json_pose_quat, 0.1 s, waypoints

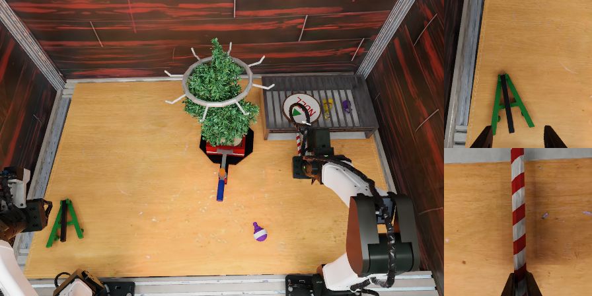R 356 -298 41, 40 0 -92, -2 -100 0, 10. L 199 413 207, 57 5 -82, 7 -100 0, 42. Camera -20 -46 924, 46 0 -89, -2 -100 -2
{"right": {"position": [0.356, -0.298, 0.041], "rotation": [0.000, 0.979, -0.010, 0.202], "gripper": 0.010}, "left": {"position": [0.199, 0.413, 0.207], "rotation": [0.013, -0.954, -0.035, -0.299], "gripper": 0.042}}

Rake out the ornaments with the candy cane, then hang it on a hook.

{"right": {"position": [0.396, -0.299, 0.041], "rotation": [-0.004, 0.981, -0.007, 0.193], "gripper": 0.000}, "left": {"rotation": [0.017, -0.953, -0.031, -0.300], "gripper": 0.041}}
